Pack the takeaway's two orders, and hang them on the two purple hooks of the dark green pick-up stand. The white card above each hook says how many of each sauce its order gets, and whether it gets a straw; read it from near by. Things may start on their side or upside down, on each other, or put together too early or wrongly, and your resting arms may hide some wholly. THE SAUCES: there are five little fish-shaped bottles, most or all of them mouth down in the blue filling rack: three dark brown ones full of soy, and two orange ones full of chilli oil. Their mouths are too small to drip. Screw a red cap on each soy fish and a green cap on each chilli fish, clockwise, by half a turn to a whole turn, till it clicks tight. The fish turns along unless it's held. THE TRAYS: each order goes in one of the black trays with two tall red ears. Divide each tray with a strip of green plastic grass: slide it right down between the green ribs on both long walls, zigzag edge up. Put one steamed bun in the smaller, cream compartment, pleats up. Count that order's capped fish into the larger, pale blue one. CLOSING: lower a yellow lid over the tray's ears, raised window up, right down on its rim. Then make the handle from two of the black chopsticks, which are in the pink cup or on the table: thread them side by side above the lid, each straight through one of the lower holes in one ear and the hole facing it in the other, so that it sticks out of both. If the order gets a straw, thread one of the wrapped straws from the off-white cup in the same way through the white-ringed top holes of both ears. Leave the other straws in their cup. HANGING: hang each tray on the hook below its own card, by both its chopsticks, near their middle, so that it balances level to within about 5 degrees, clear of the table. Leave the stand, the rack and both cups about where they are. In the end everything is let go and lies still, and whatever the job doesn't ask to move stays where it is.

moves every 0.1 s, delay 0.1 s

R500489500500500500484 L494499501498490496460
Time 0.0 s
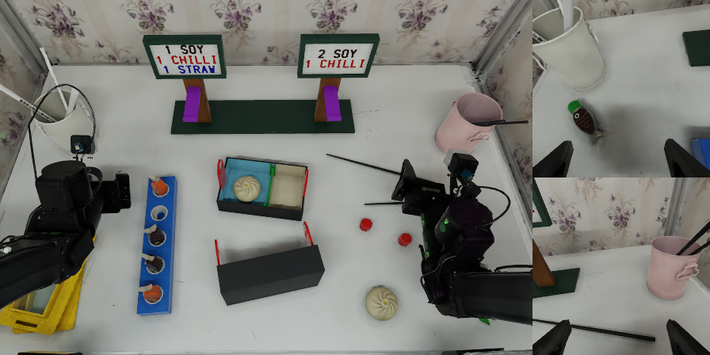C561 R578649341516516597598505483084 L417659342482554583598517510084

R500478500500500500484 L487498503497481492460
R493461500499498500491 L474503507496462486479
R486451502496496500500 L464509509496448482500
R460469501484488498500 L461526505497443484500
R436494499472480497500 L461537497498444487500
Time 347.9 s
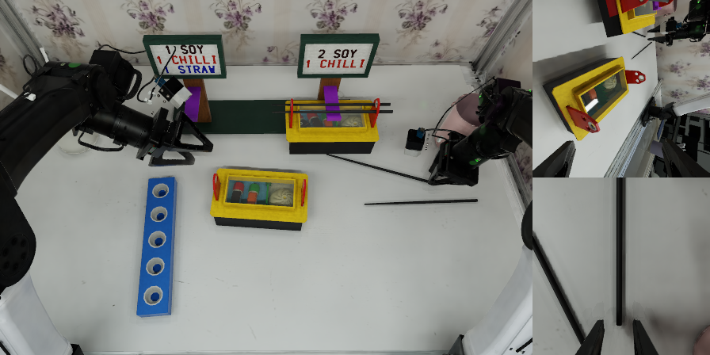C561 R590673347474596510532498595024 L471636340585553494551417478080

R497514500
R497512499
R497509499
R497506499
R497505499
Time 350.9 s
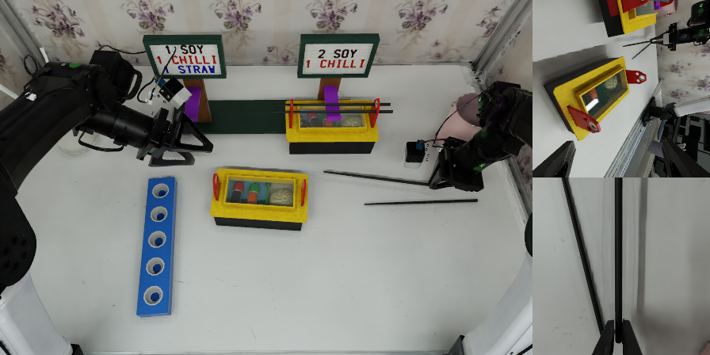C561 R587664339474596506513497599006 L471636340585553494551417478080

R487463462499495502495
R489481475498497502495
R489495487498498502495
R490499492
R493497495
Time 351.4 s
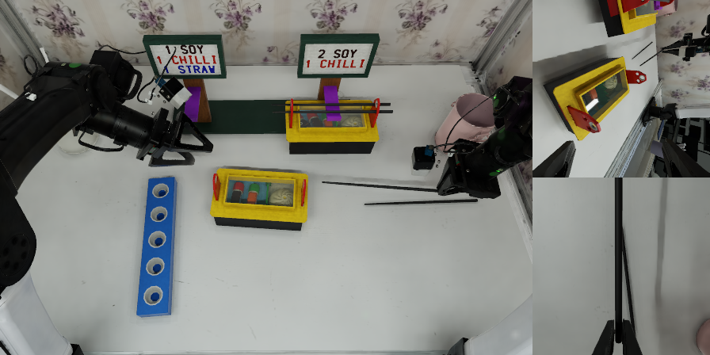C561 R584657330473596503509499600006 L471636340585553494551417478080

R496495498
R497494498
R497494498
R497494498
R497494498
R498494499
R498495499
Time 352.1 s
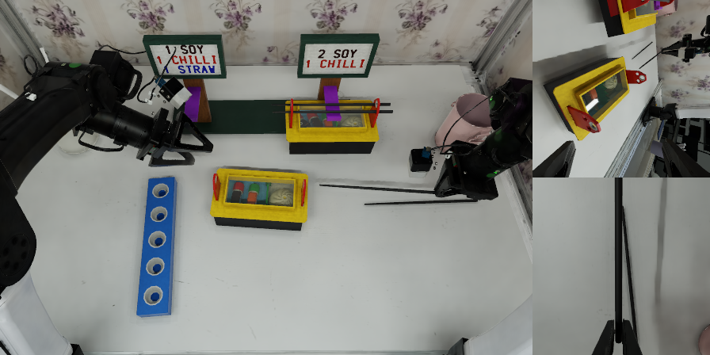C561 R583656330473596504509498600006 L471636340585553494551417478080

R498498499
hold
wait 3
R498500498500501500495
R496500495500502500495
R494501493499503501495
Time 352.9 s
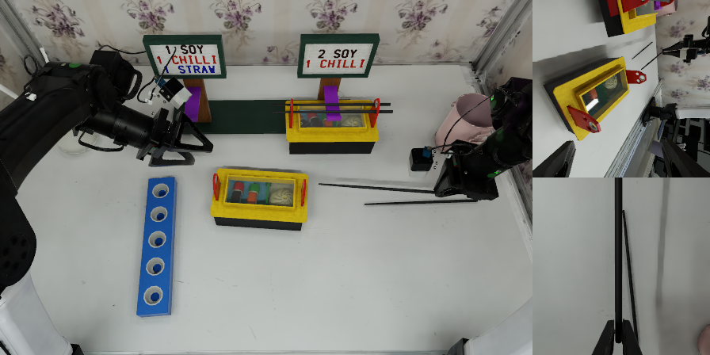C561 R582656328472596503509499600006 L471636340585553494551417478080

R493501493500504501495
R493501495500505501495
R495502497501504500495
R495501503
R495501507502501500495
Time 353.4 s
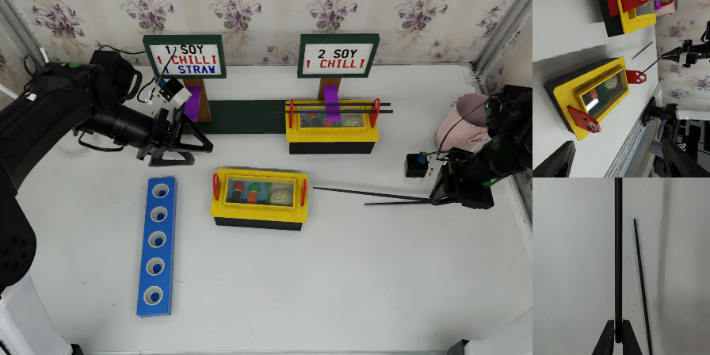C561 R579656325471596503513501599006 L471636340585553494551417478080

R496501507
R497501508
R498501508502500500495
R499501508
R500501508
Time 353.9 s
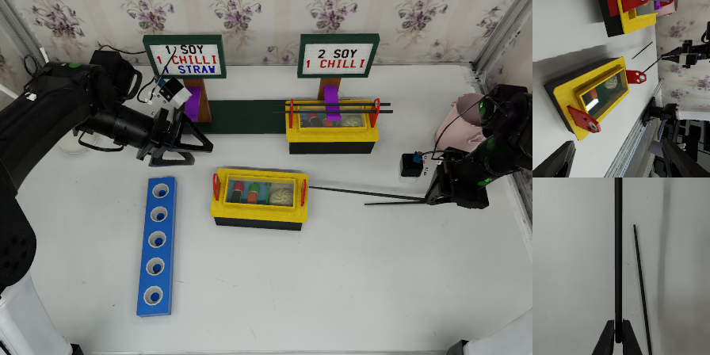C561 R577655325471596503512501599006 L471636340585553494551417478080

R501501508
R502502508
R501502508
R501501507
R501501506
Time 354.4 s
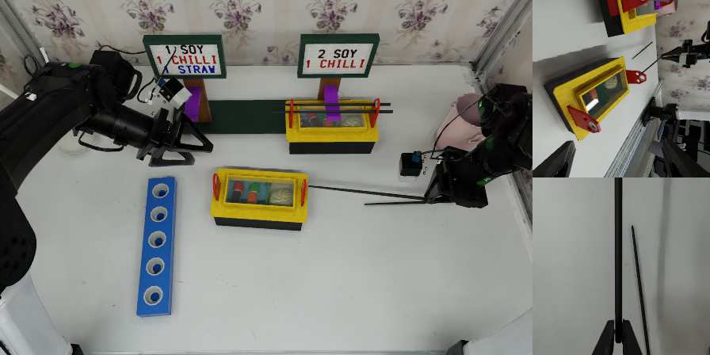C561 R577655326471596504512499599006 L471636340585553494551417478080

R501502504
R501502502
R500502500
hold
hold
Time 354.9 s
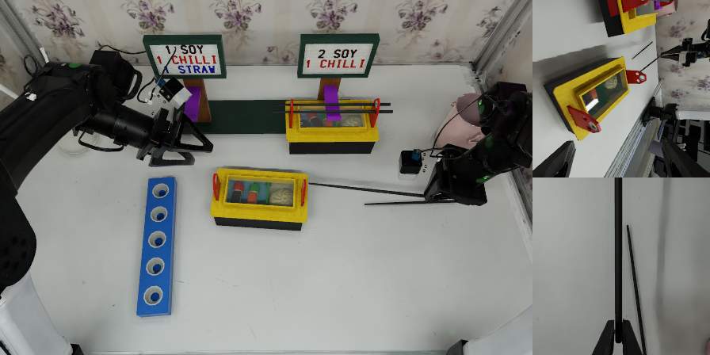C561 R577656327471596505512499599006 L471636340585553494551417478080

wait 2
R499501500
R498501501500499500495
R497501501
R496501502500498500495
R496501503
R496500504500498500495
R496500504500498500495
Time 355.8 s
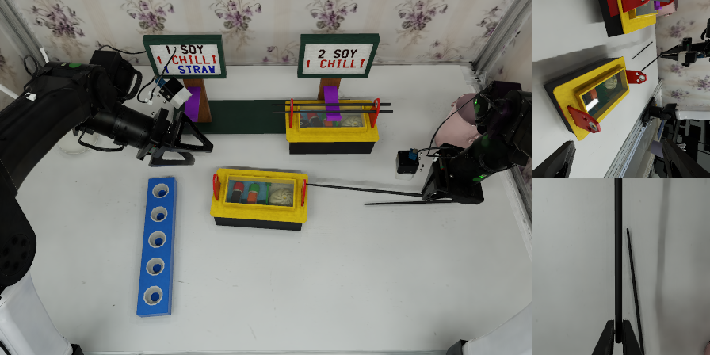C561 R576656328471596504510499599006 L471636340585553494551417478080

R495500504500497500495
R494500503
R495500502
R496500501500498500495
R498500500
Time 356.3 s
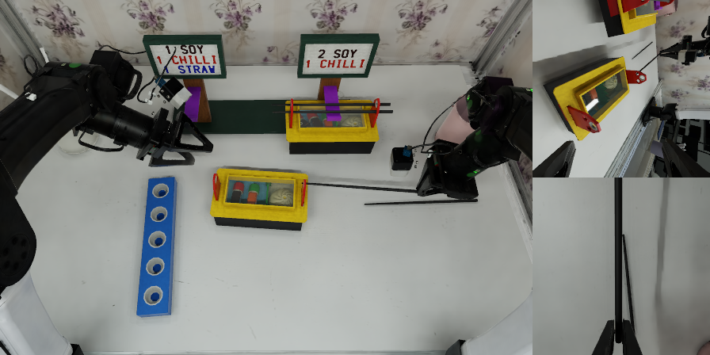C561 R574656330471596504508498600006 L471636340585553494551417478080

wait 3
R496500499
R492499499
R483499499500501500495
R477498500500502499495
R469498500
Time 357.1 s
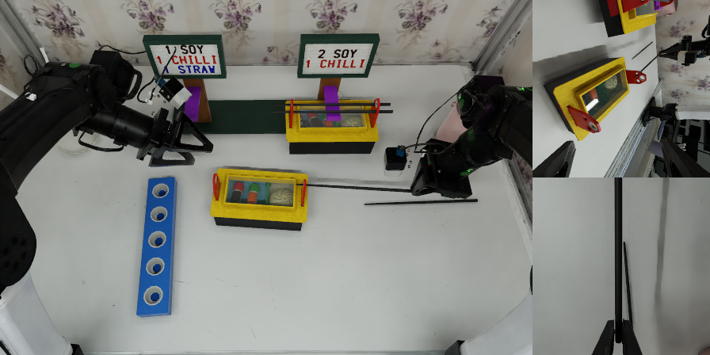C561 R569656330471596503506499600006 L471636340585553494551417478080

R465498500500503500495
R463498500500504500495
R462498500500504500495
R461498501500504500495
R462498503501504500495
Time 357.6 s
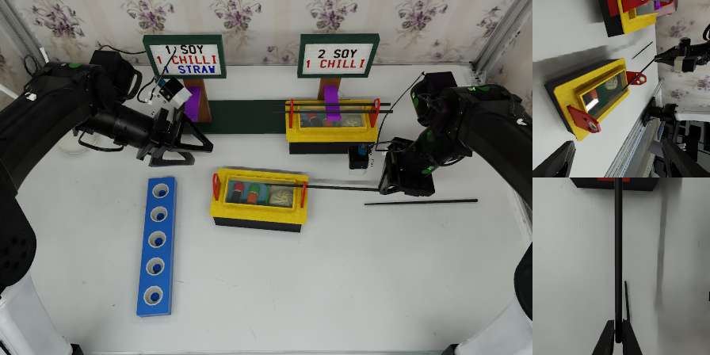C561 R553656330471596502506500600006 L471636340585553494551417478080

R476498504501504500495
R479499506501504500495
R482499506501504500495
R482499506501503499495
R483500505
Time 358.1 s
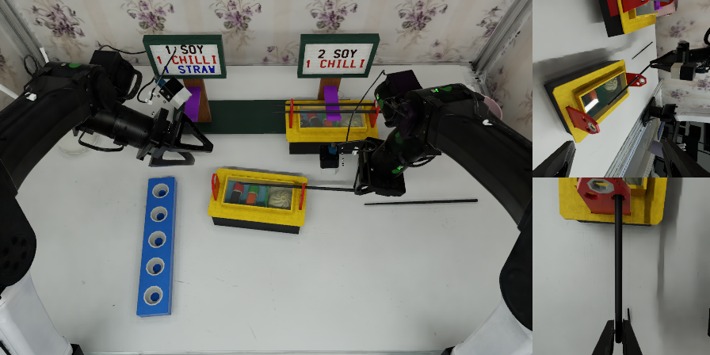C561 R542655330471596501507501600006 L471636340585553494551417478080

R487500505502502499495
R489500505
R494500505
R495500506
R495501506
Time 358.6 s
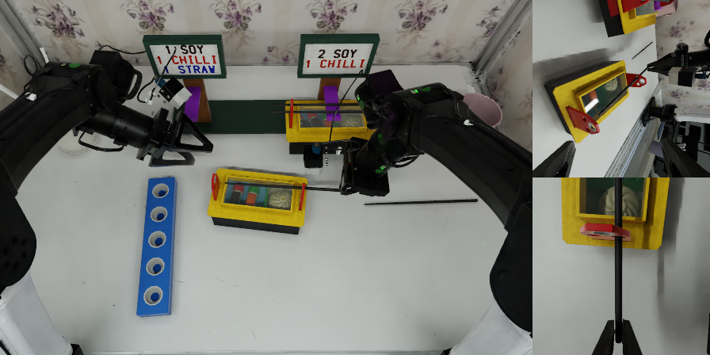C561 R537655330471596501507501600006 L471636340585553494551417478080

R494501505
R494501505502500499495
R495500505
R496501506
R498501505
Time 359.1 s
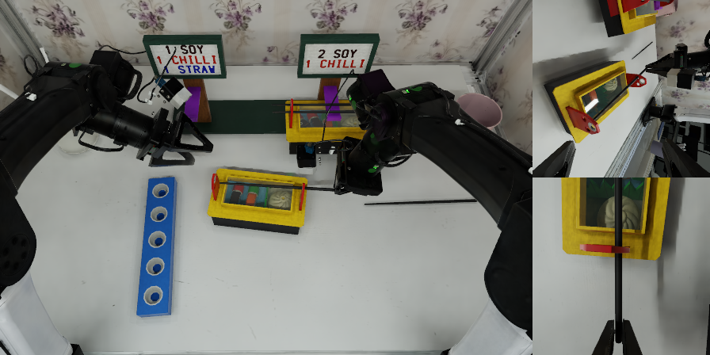C561 R534656331470596501506501600006 L471636340585553494551417478080

R500501504
R501500505
R502500505
R502500505
R502500504
R502500504
R502500504
R502500504
R501500503
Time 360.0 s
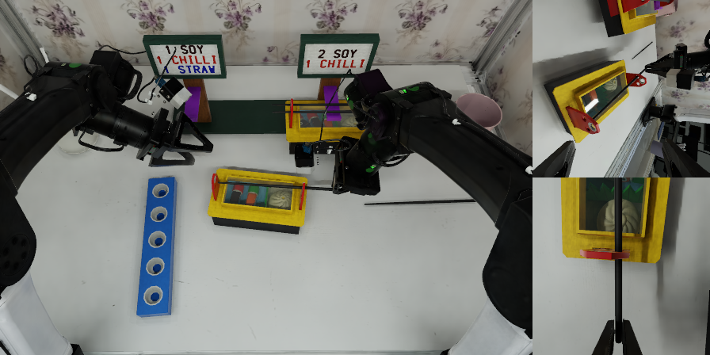C561 R534656331471596501507501600006 L471636340585553494551417478080

R501500502
hold
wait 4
R500500501500502500495
hold
hold
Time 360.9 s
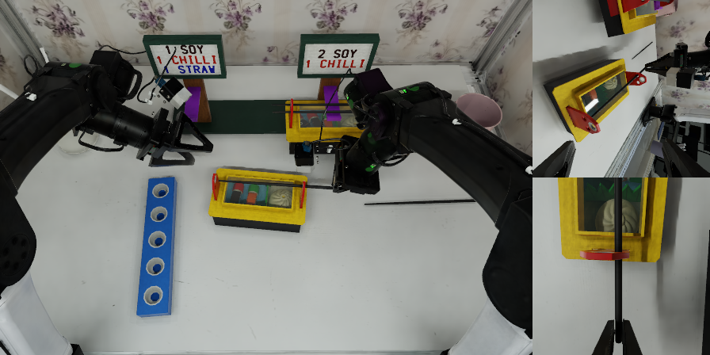C561 R534656332471596503508500600006 L471636340585553494551417478080

R500500500500502500495
hold
hold
hold
hold
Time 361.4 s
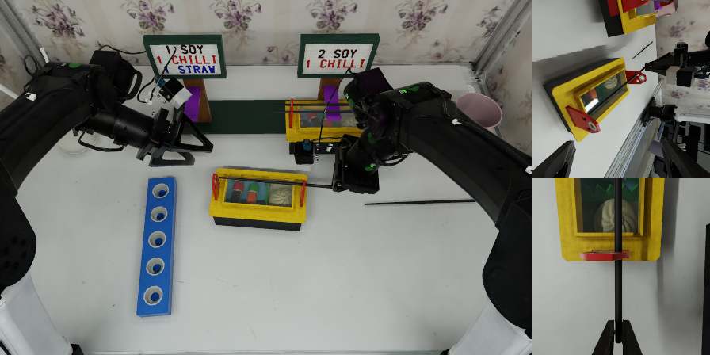C561 R534656332471596503510500600006 L471636340585553494551417478080

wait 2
R499500499
hold
R498500499
R497500499500499500495
R496500500
R494500501500498500495
R493500501
R492500500
R491500499
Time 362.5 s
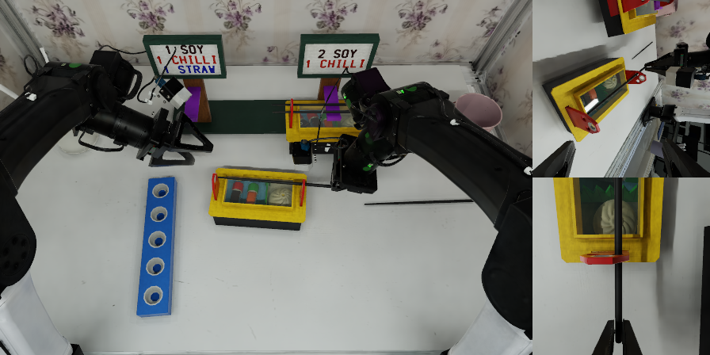C561 R533656333472596505509498600006 L471636340585553494551417478080

R492500498
R493500498498500501495
R494500498
R496500498
R496500498
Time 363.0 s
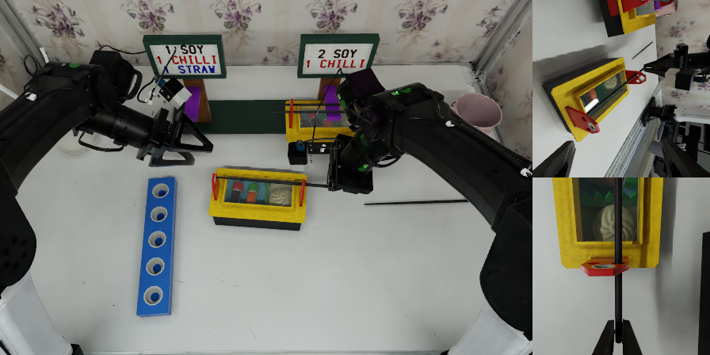C561 R532655333473596505510498599006 L471636340585553494551417478080

R496500498
R496500498
R497500498
R498500498
R498500498
R499500499
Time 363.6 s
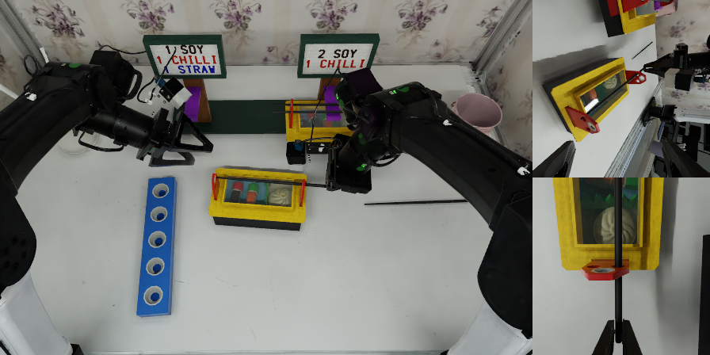C561 R531656333472596504510498600006 L471636340585553494551417478080

hold
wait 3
R498500499
R497499500
R491499500
R487499501
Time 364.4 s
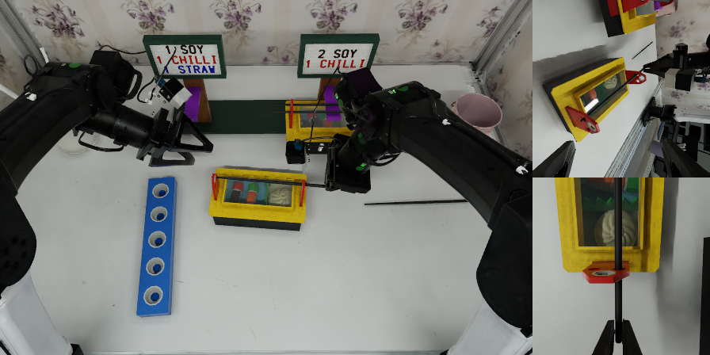C561 R530655333472596503510499600006 L471636340585553494551417478080

R488499501
R489499501
R491499501
R489499501
R489499501
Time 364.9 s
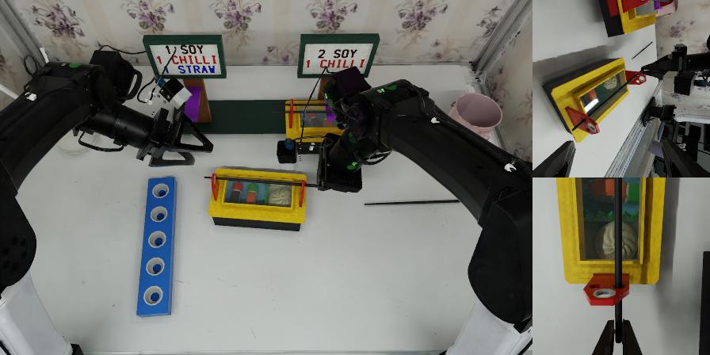C561 R526655333471596503509500600006 L471636340585553494551417478080

R491499501
R492499501
R492499502
R493499502
R495499501
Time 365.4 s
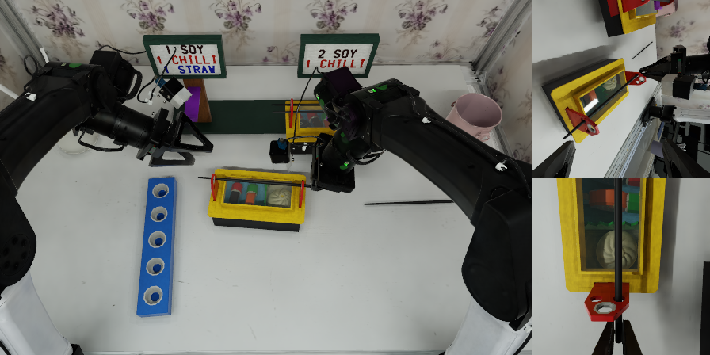C561 R523655333471596502509500600006 L471636340585553494551417478080

R498499501
hold
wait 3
R499500501501500500514
R499500501501500500512
R500499501501500500509
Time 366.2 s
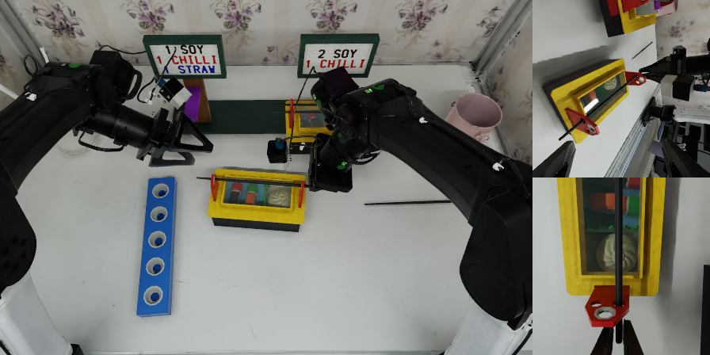C561 R522655333471596502509500600017 L471636340585553494551417478080

hold
R501500502
R501500502
R504491501
R506482500
R522475500500500498500
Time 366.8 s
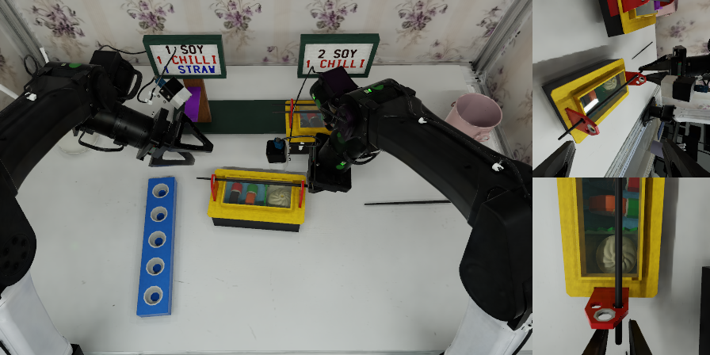C561 R522654333471596503509499600017 L471636340585553494551417478080

R537472499500499497500
R564485497500498493500
R585496498500497491500
R596507496500495489500
R598515494498492488500
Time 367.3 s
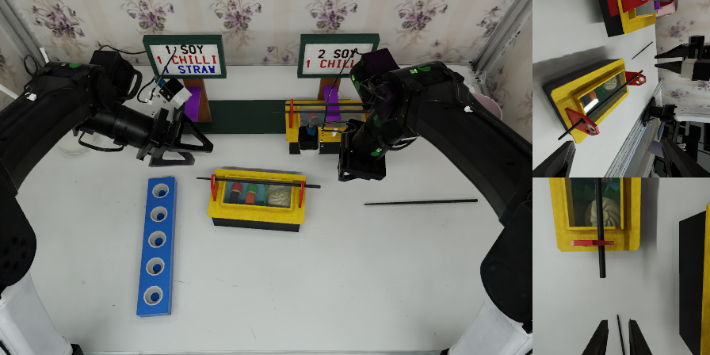C561 R544650336476597505512497599017 L471636340585553494551417478080

R596517493498490488500
R594516494499489488500
R594517493499489488500
R593518494499488488500
R591520495498488489500
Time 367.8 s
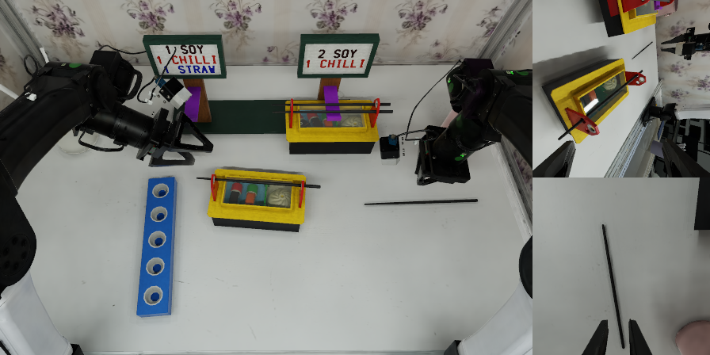C561 R583655336489599506509495600017 L471636340585553494551417478080

R588523496496488489500
R569519498496489491500
R551512499498490493500
R527505498498492495500
R512503497498493497500
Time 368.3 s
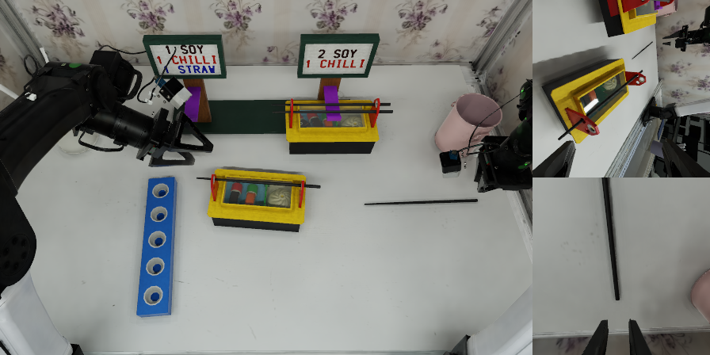C561 R609661336498600504502496600017 L471636340585553494551417478080

R505503496497496498500
R504504495497497499500
R503504494497498500500
R503504495497498500500
R503504495497499500500
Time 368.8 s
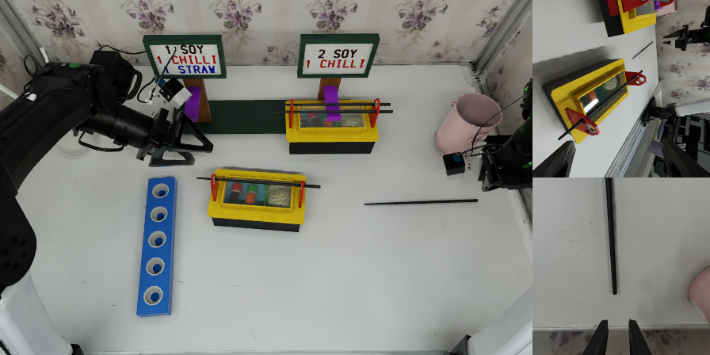C561 R610661336499600504498496600017 L471636340585553494551417478080

R502503495
R500501496
R500499497
R499499497
hold
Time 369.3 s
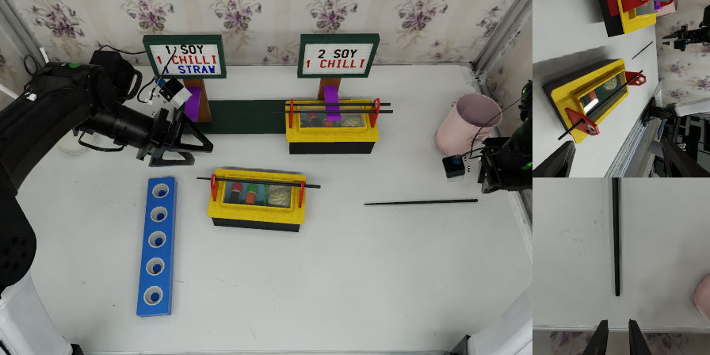C561 R610662335499600502497498600017 L471636340585553494551417478080

hold
hold
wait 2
R500506499501500500507
R500513498501500500507
R500522498
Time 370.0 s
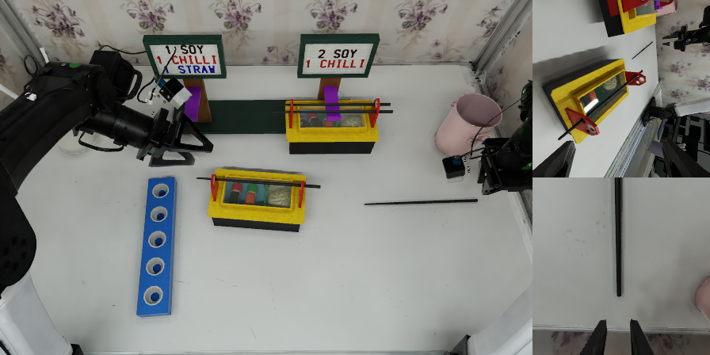C561 R609663335499600501497499600023 L471636340585553494551417478080

R501524500
R502521503
R502520504
R501520503
R501520502
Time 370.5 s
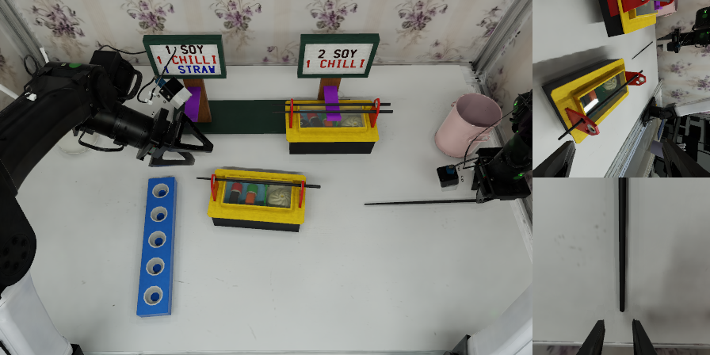C561 R609669334499600502497498600023 L471636340585553494551417478080

R501518502
R501517502
R501513501
R501513500
R500514500
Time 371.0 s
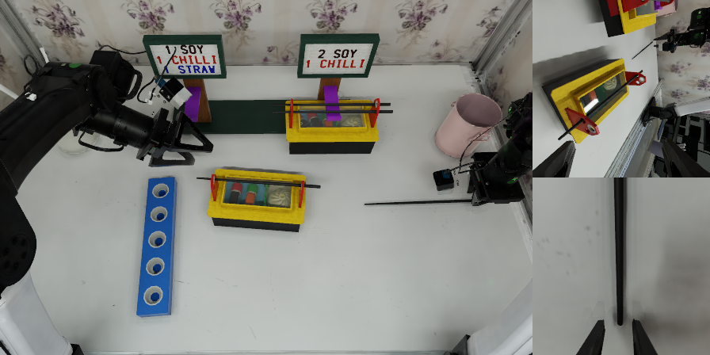C561 R610673335499600502497498600023 L471636340585553494551417478080

R500514499
R500512499
R500509499
R500508499
R499507499
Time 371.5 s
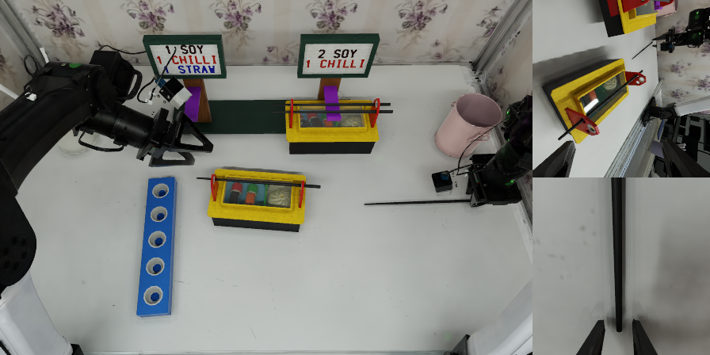C561 R610675335500600503497497600023 L471636340585553494551417478080

R499507499
R499506499
R500504499
hold
hold
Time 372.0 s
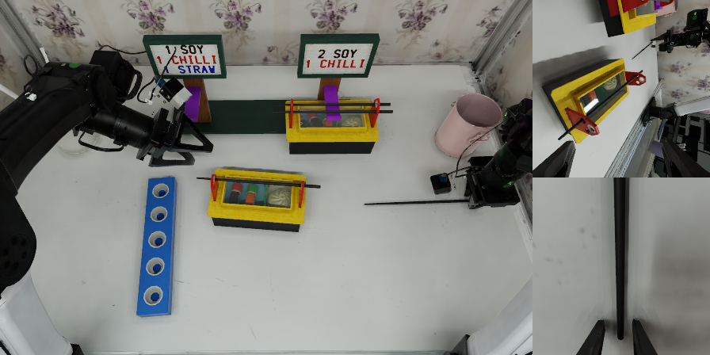C561 R610676334499600502497498600023 L471636340585553494551417478080

hold
hold
hold
R499500500500500500476
R499500500500500500476
R499500500500500500492
